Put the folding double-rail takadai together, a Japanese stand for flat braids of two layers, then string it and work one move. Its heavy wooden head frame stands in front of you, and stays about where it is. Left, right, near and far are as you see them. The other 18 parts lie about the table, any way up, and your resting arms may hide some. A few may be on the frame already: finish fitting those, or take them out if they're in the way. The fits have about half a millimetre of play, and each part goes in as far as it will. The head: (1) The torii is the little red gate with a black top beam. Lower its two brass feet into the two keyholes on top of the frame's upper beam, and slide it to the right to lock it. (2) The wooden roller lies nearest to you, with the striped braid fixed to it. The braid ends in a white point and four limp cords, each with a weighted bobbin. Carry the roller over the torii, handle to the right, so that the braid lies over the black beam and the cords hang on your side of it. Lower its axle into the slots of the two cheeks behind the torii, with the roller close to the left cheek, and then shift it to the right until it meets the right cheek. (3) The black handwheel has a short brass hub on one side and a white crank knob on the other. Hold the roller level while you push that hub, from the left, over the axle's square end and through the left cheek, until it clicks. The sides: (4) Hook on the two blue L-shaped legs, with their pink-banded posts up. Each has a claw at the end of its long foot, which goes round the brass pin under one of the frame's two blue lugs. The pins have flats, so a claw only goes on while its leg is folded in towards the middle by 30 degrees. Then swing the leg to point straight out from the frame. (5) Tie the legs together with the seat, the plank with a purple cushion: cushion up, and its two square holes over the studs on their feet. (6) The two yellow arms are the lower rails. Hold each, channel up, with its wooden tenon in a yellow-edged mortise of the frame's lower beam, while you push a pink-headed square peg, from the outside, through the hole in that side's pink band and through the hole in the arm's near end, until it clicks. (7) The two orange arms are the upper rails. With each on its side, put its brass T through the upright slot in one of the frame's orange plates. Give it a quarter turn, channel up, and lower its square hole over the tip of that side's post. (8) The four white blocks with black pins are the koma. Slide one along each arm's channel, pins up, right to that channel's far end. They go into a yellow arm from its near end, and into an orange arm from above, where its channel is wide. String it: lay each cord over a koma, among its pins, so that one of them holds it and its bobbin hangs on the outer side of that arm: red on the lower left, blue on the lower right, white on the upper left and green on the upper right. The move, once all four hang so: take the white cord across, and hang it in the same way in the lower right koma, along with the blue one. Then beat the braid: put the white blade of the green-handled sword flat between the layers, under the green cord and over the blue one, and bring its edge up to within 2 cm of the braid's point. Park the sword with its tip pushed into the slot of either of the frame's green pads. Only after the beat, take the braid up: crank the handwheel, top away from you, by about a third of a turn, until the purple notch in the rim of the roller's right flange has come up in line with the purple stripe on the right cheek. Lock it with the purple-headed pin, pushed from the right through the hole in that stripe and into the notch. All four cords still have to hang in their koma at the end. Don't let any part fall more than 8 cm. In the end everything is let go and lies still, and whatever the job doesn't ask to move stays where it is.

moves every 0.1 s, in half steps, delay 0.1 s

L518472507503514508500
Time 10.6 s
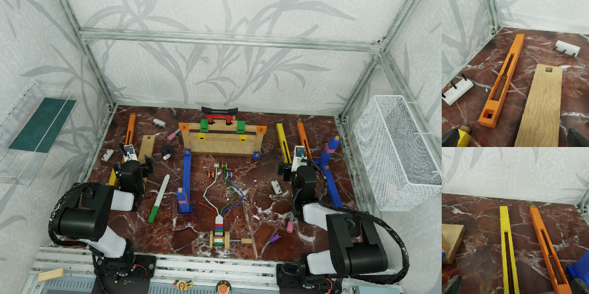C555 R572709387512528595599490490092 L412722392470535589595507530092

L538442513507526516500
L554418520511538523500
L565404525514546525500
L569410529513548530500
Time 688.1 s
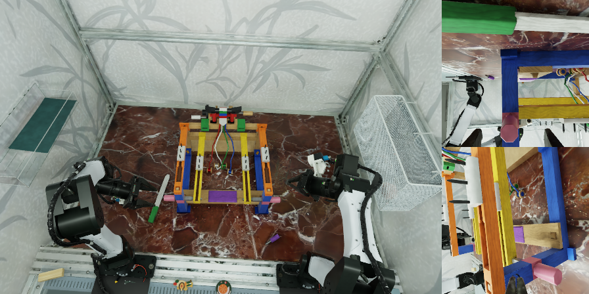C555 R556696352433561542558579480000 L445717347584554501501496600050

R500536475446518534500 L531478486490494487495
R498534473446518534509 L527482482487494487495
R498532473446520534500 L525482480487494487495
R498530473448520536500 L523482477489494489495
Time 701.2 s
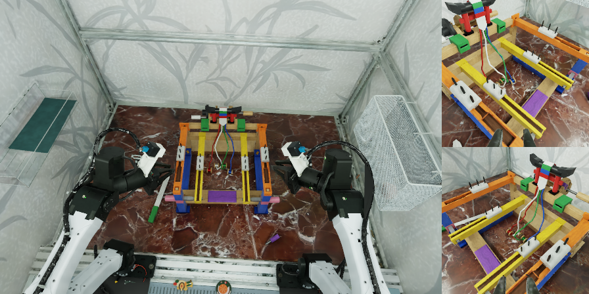C555 R541670354430539561567503574016 L463673352573543553563489423016

R510484516508506497500 L489462534527490504500
R510486516508506497500 L489462534527490504500
R510488516508506497500 L489462534527490504500
R510486516508506497500 L489462534527490504500
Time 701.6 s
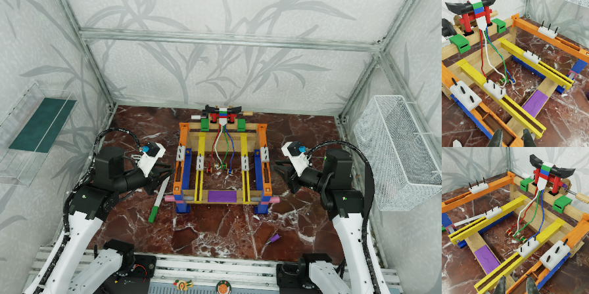C555 R541670354431539561567503574016 L463673353572543554563490423016

R510486516508506497500 L489462531525492503500
R510486516508506497500 L492464525521494501500
R510488516507506499500 L496470518517496500500
R510486516507506499500 L497472514513496499500
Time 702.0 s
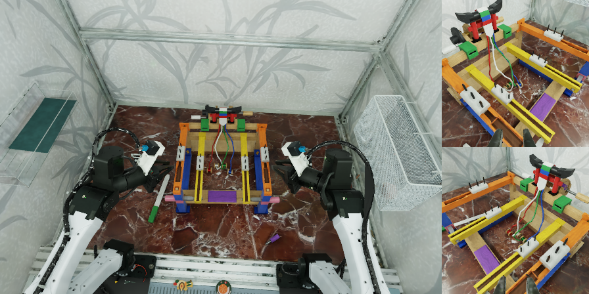C555 R541670355431539561567503574016 L463672355571541558565495424016

R509488514507504499500 L497472511513496499500
R507488513507504499500 L497474511511496497500
R507488510507504499500 L497474511511498497500
R507488510507504499500 L497476511510498499500
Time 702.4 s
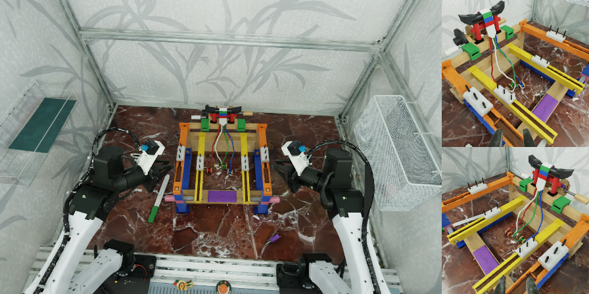C555 R541670355431538561567502574016 L462671355570541559565496424016

R507488510507504499500 L499478510510498499500
R507488510507504499500 L499476510510498499500
R507488510507504499500 L499476510510498499500
R506490508506504500500 L499476510510498499500
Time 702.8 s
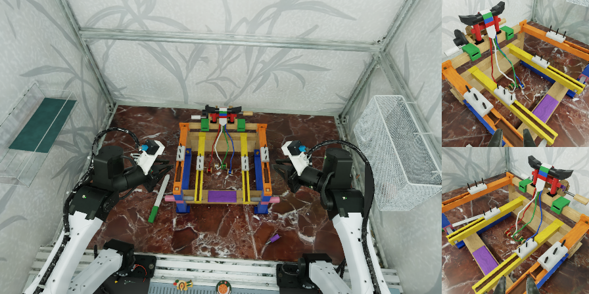C555 R541669355431538562567502574016 L462671355570540559565496424016

R504492507 L499476510511498497500
R503496503 L497476508511498497500
L499478507508498497500
L499482507507498499500
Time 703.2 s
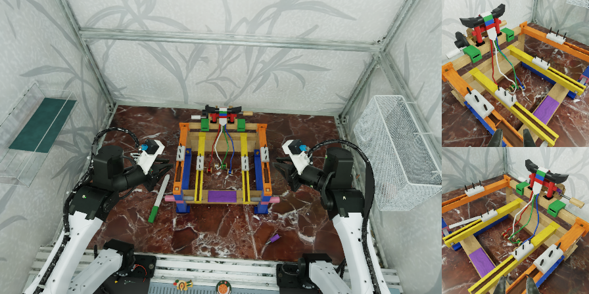C555 R541668356432537563568500574016 L462671356570539559565497424016

L499484507507498499500
L499484507507498499500
R473506504496506501500 L499484507507498499500
R442512507490510504500 L499484507506498497500
R428516507489512506500 L499484507506498497500
R431532513483520509500 L500484506
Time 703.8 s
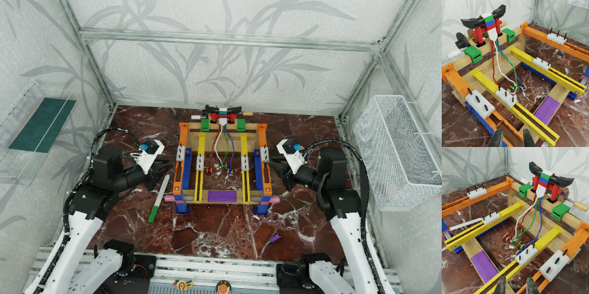C555 R533668355431537562567500575016 L462670356570539560566497425016

R439544521480528509500 L500484506
R435552523479530510500 L500484506
R459540524484526507500 L499486507
R463540526484526507500 L499486507
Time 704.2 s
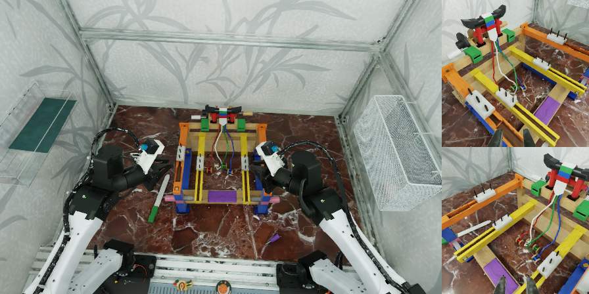C555 R521674356434542562571508570016 L462670356570539560566498425016

R455540526486526509500 L499484507
R435552520483524509500 L499486504
R452546514486520509500 L499486504
R460546523486524509500 L500486506
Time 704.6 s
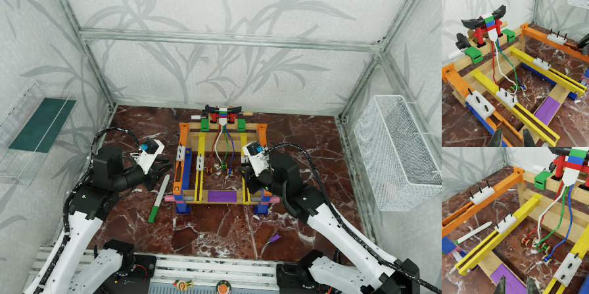C555 R512681358438546563576515564016 L462670356570539560566498425016

R459546527486524511500 L500486506
R441558526482524510500 L499486507
R456548519486518509500 L499486507
R463544523486520509500 L499486507
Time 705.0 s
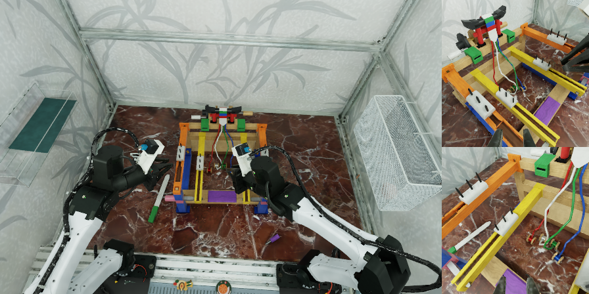C555 R505690361443551564581521555016 L462670356570539560566498425016

R463540531487520510500 L499486504
R452556537483520511500 L499486504
R461540526487516510500 L500486506
R466534531489516511500 L500486506
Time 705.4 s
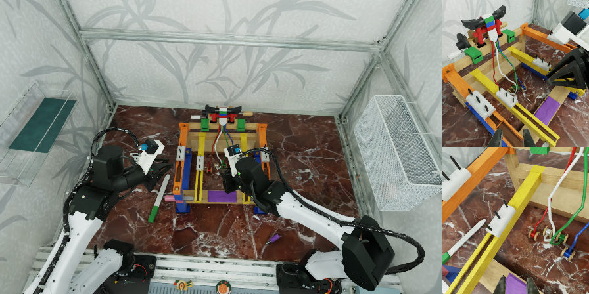C555 R500700365448557564585526546016 L462670356570539560566498425016

R469530540489518511500 L500486506
R465546550486518511500 L500486506
R476566552480520509500 L499486507
R487570552477520509500 L499486507
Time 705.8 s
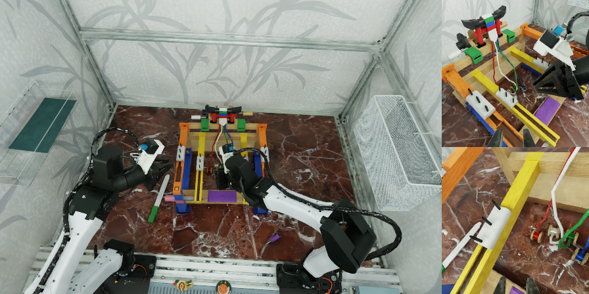C555 R495708370451561562587532537016 L462670356570539560566498425016

R493550547482518510500 L497486506
R499544547483516511500 L499486504
R497542542483514511500 L500486506
R499534533487510510500 L500486506
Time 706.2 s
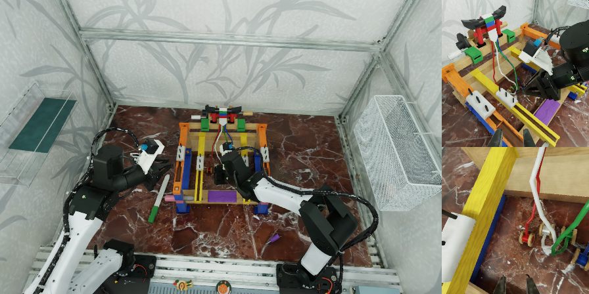C555 R496716378456566561589537525016 L462670356570539560566498425016

R494536528489508509500 L500486506
R489534523490506507500 L500486506
R485534527492504506500 L500486506
R489526520494504506500 L499488504
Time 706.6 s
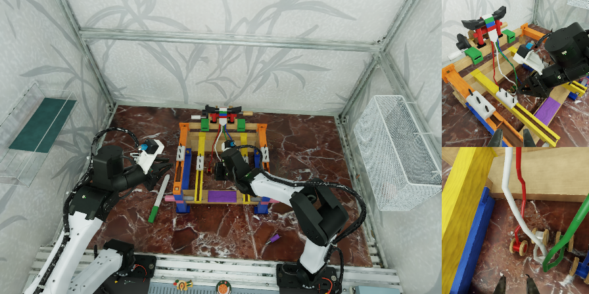C555 R496722383457568559590540520016 L462670356570539560566498425016

R489522514496502504500 L499488504
R487518513 L499488504
R483518514 L499490504
R484520513 L499488504
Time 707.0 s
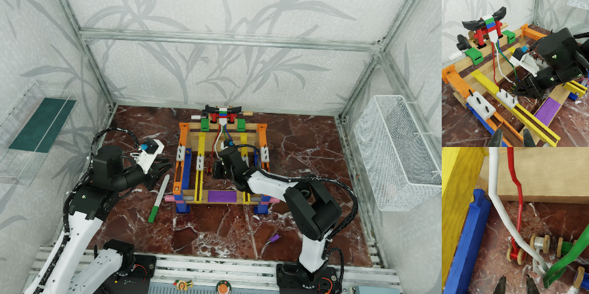C555 R495724385457568559590540519016 L462670356570539560566498425016

R489516509 L499490504
R489516509 L499488504
R487518510 L499488504
R489516509 L499488504
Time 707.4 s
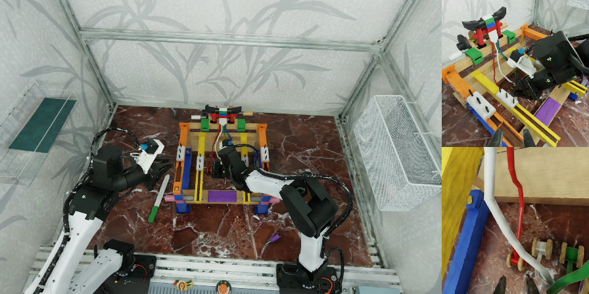C555 R494726387457568559589541519016 L462670356570539560566498425016

R492516506 L499488504
R493512504 L499488504
R494510503 L500490503
R494510503 L500490503
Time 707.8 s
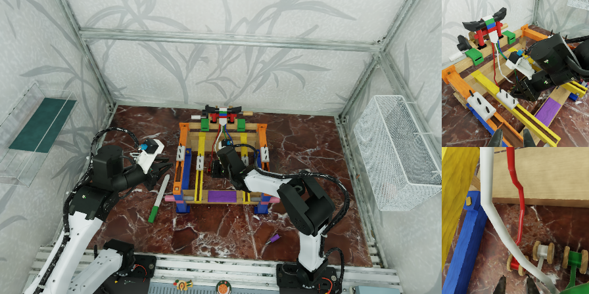C555 R493726387457568559589541519016 L462670356570538560566498425016

R496510501 L500492503
R496512501 L499494501
R496512501 L500494500
R496512501 L500494500
R496510501 L500494500
R496510501 L500494500
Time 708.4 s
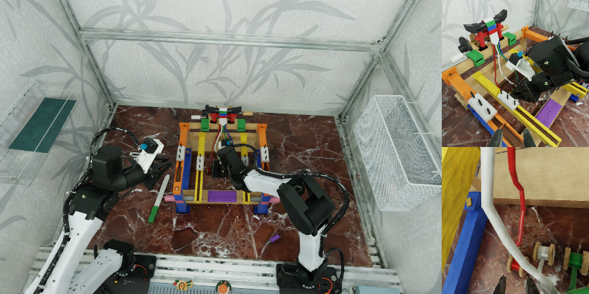C555 R493727388457568559589541519016 L462669356570538561566499425016

R497508500 L500494500
R497506500 L500496500
R497506500
R497506500
R497506500
R497506500
R499506499
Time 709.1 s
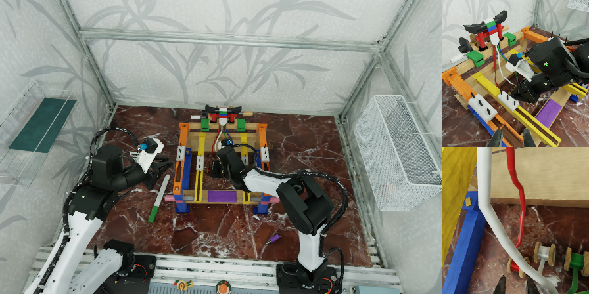C555 R493727388456568559589541518016 L462669356570537561566499425016

R499504499
hold
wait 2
R494512509
R489520520
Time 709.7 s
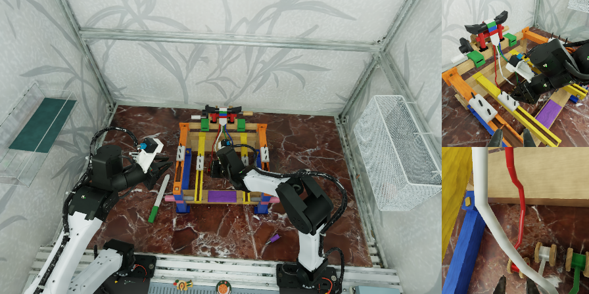C555 R493728388456568559589542518016 L462669356570537561566499425016

R483526528
R483524528501502501500
R489514520
R492508517
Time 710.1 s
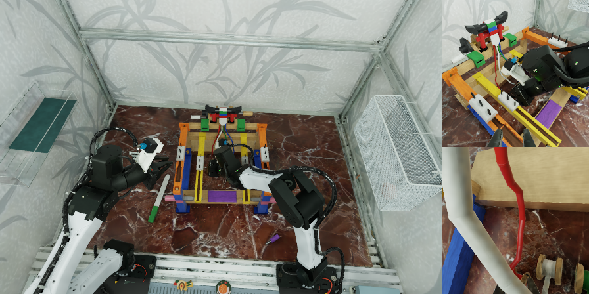C555 R490733392456569558589542518016 L462669356570537561566499425016

R492506517
R490506518
R494506514
R496508510
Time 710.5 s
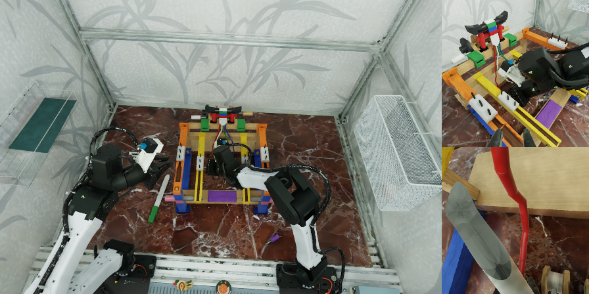C555 R488734394456568559589542518016 L462669356570537561566499425016

R496510510
R494512511
R494512511
R499508507
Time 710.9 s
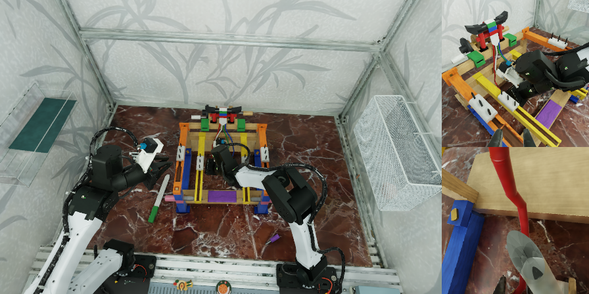C555 R487735395456568559589542518016 L462669356570537561566499425016

R501504504
R503502503499500499495
R503502503499500499495
R501502501499500499495
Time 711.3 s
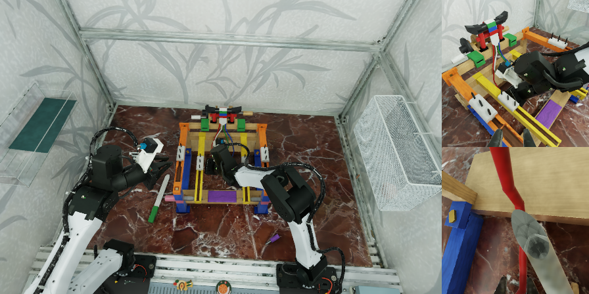C555 R487735396456567559589543518012 L462669356570537561566499425016

R503504500499500499495
R503506497499500499495
R503506497499500499495
R503506497499500499495
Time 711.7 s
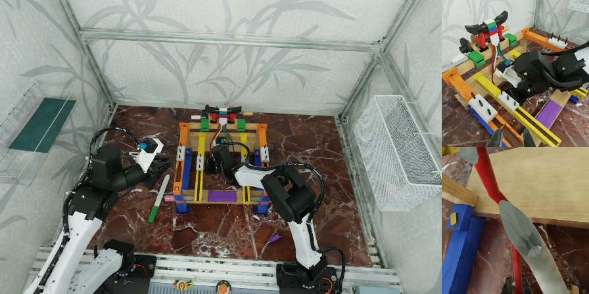C555 R487735396456567559589543518006 L462669356570537561566499425016

R503506497499500499495
R503506497
R503506497
R503506497499500499507
R503506497
R503506497
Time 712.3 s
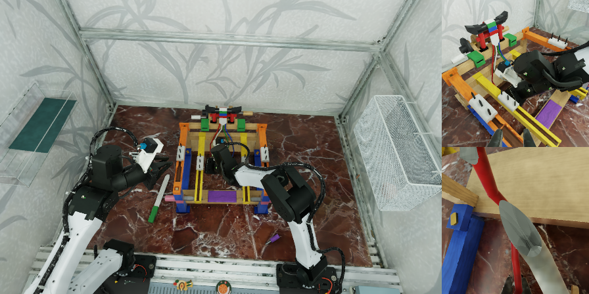C555 R487735396456567559589543518006 L462669356570537561566499425016

R503506497
R503506497
R503506497
R503506497
R503506497
R503506497
R503506497
R503506497
R503506497
R503506497
R501506496
R501506496
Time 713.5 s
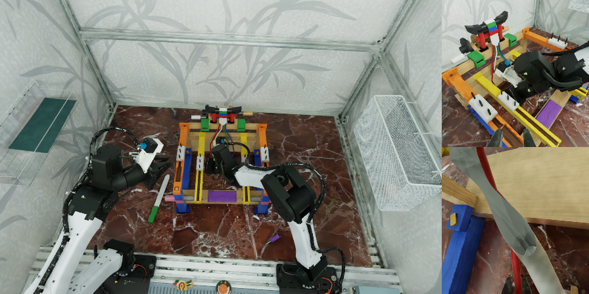C555 R487735396455567560588543518006 L462669356570537561566499425016

R501504496
R501506496
R501506496
R501506496
R501506496
R501506496
R501506496
R501504496
R501504496
R501504496
R510492484497500497509
R518480473
R527468462
R530448459
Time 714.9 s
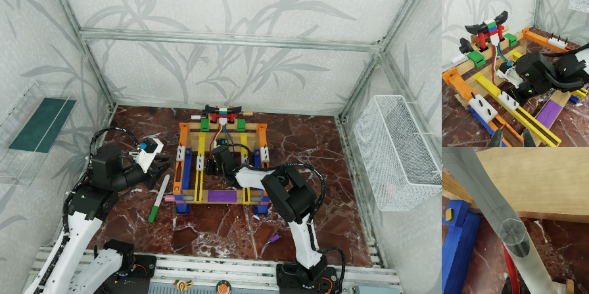C555 R489736393456569558589543517006 L462669356570537561566499425016

R528434460
R524422467506500503500
R518406473510500507500
R514396477513500507500
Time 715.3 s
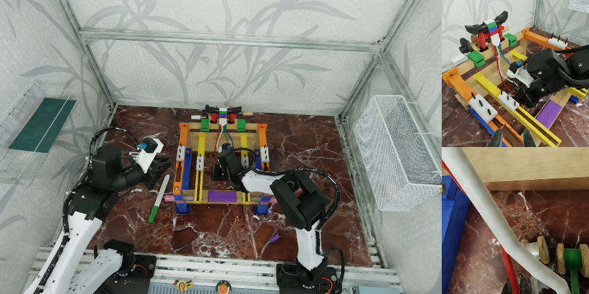C555 R495734386459573555590540515005 L462669356570537561566499425016

R507378487513498507500
R501366496511496506500
R496358504511494506500
R490348510513492504500
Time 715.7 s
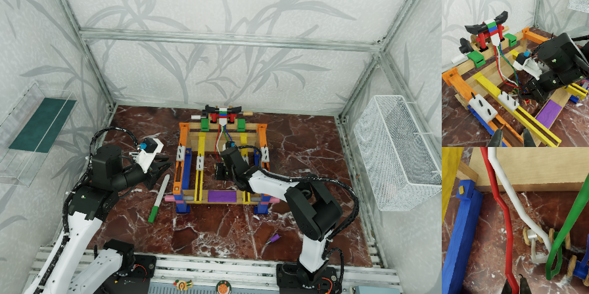C555 R498723383459572555590540515005 L462669356570537561566499425016

R490346507513492504500
R492348503511490503500
R479362485510488501500
R465374470510488501500
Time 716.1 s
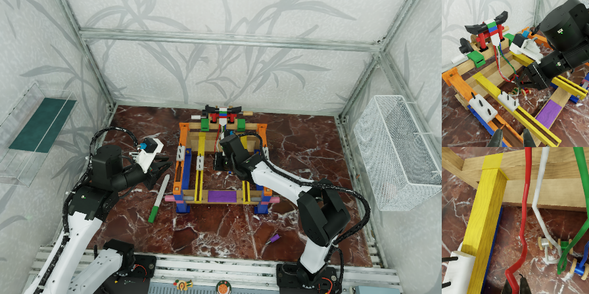C555 R496707385457571555590540519005 L462669356570537561566499425016

R449394452510488501500
R433408439510488501500
R452422455511492503500
R456422468513496504500
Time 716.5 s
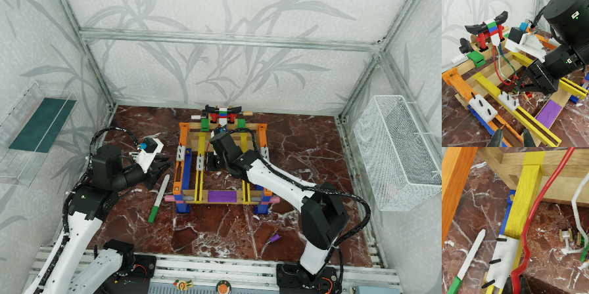C555 R486701375454573550589537527005 L462669356570537561566499425016

R455424475511500506500
R446426483513500507500
R436438485511496506500
R445464493508496503500
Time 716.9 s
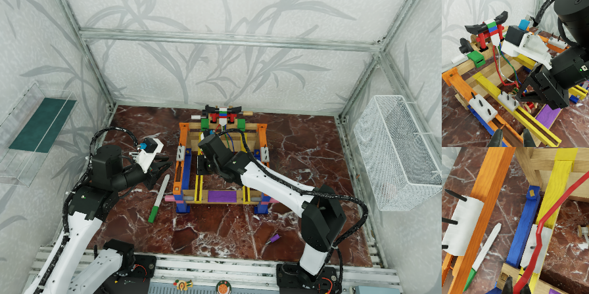C555 R479695371452572550588537531005 L462669356570537561566499425016

R452478500508496500500
R466488503508498503500
R473490504510498504500
R482492507511500508500
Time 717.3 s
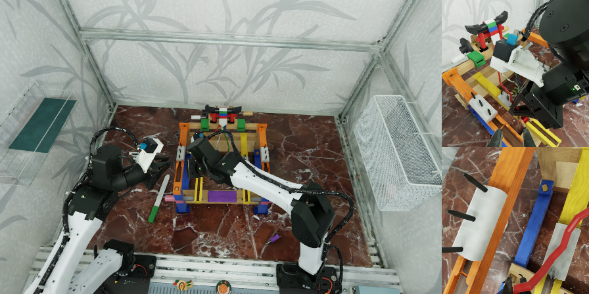C555 R474700370454575548588534532005 L462669356570537561566499425016

R486502509511500508500
R486508509511500508500
R484500510513502510500
R482490513514502511500
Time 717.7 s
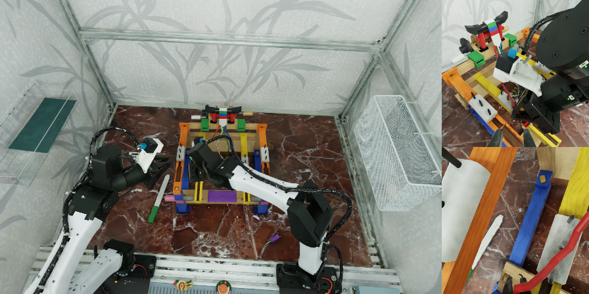C555 R475706369455576547589533532005 L462669356570537561566499425016

R482480513514500511500
R483478511513500510500
R484482510511500508500
R486486509510500507500
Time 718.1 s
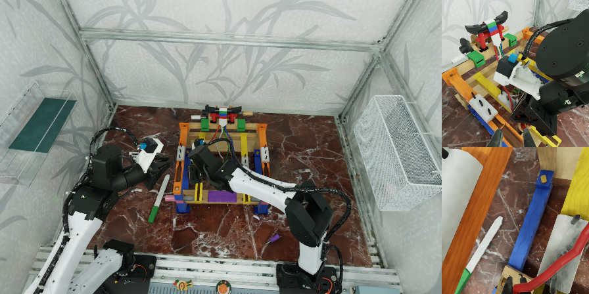C555 R474708370453574549588535532005 L462669356570537561566499425016

R487492507510500507500
R490498507509500506500
R492496506507500504500
R493494504506500503500
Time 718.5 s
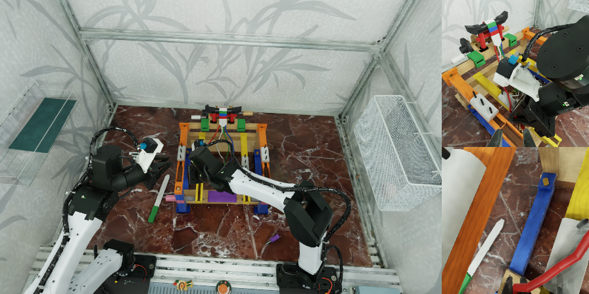C555 R473708371451572550587536533005 L462669356570537561566499425016

R494494503
R494492503
R494492503
R494494503
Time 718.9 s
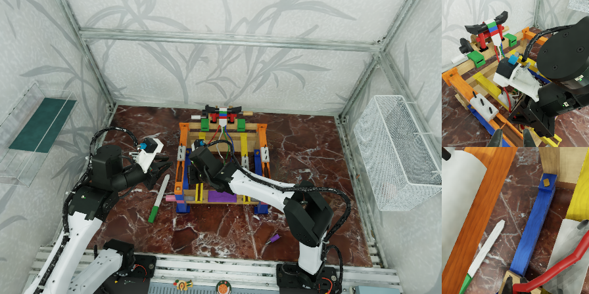C555 R473708371451571550587536533005 L462669356570537561566499425016

R494494503
R494492503
R494492503
R494494503
R494492503
R494492503
R494492503
R496492501
R496494501
R494492503
R496492501
R496492501
R496494501
R494492503
R496492501
R496492501
R496492501
R496492501
R496492501
R496494501
R496494501504500501514
R496494501504500501511
R497492503504500501505
R496488504
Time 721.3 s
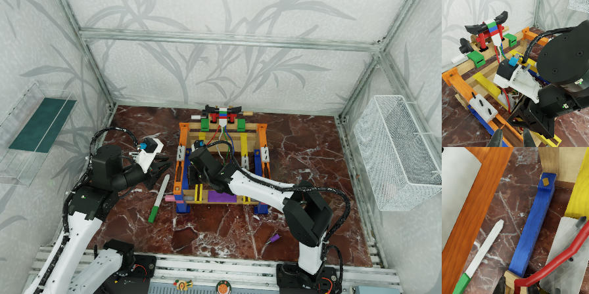C555 R473709371452572551587535533016 L462669356570537561566499425016

R496488504
R494486503
R494486503
R494486503
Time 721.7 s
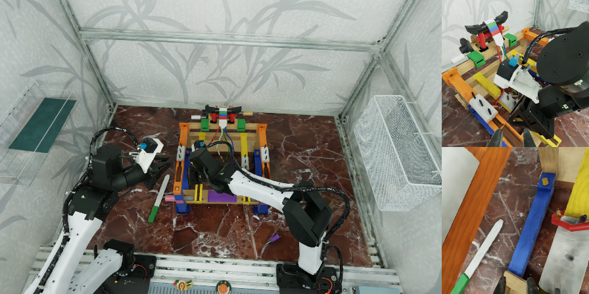C555 R473709371452572551588535533016 L462669356570537561566499425016

R507466490
R521448476
R535430462
R548412455
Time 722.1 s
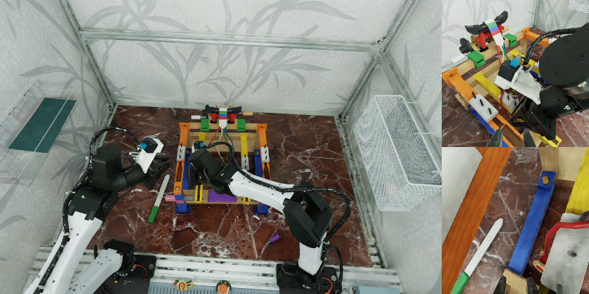C555 R475708368452572550588535533016 L462669356570537561566499425016

R565408463510496504500
R578416473517494503500
R583432478518492499500
R585438488521488498500
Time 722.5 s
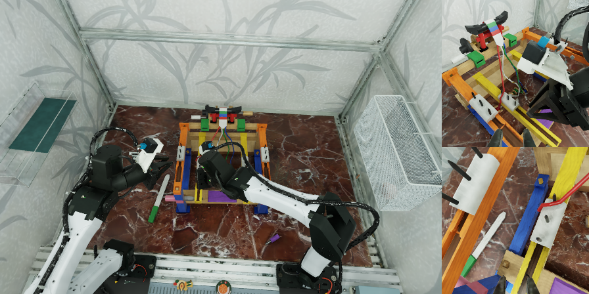C555 R484698362450569553586533538016 L462669356570537561566499425016

R586436495524486501500
R588436491527484501500
R557442494521486504500
R549438493523482506500
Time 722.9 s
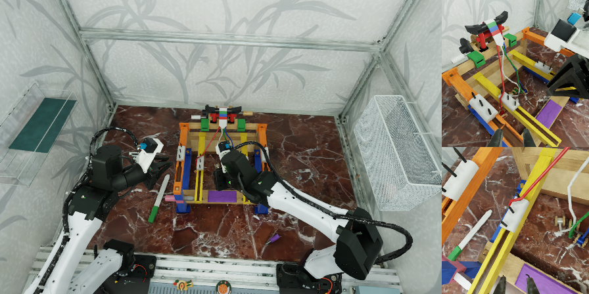C555 R499693361451565558586527543016 L462669356570537561566499425016

R555440493524482504500
R573440488527480504500
R552438490524484507500
R549436487525480506500
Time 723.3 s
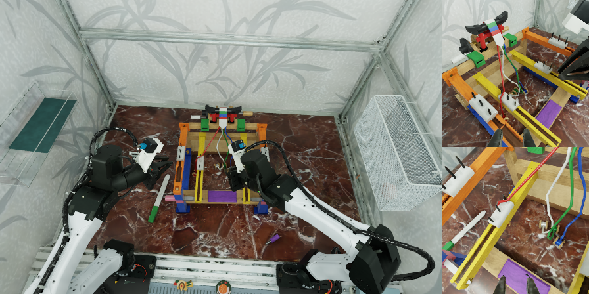C555 R509688361448559562584522550016 L462669356570537561566499425016

R552442487524478504500
R569446484525478503500
R551450483521482504500
R547450476521478501500
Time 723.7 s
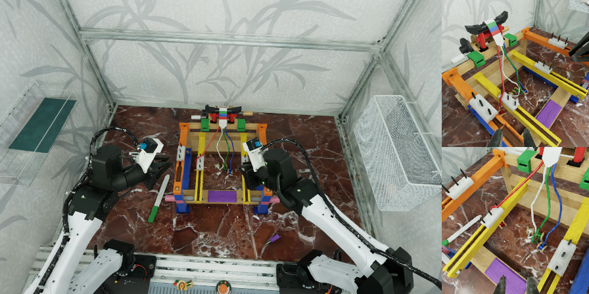C555 R520681362445552565581517556016 L462669356570537561566499425016

R549454476521476498500
R565456477521476498500
R564454473523476500500
R548458469521474501500
